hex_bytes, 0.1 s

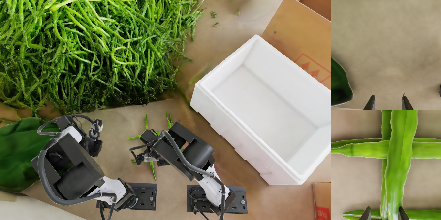R -16 977 130, 2 100 -1, -17 1 98, 29. L -315 877 147, 0 100 -1, 97 -1 -23, 29. Camera 1030, -1 94 35, 100 1 0

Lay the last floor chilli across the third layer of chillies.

7CA7F777780C7F7800ADE800800800800800800AD4
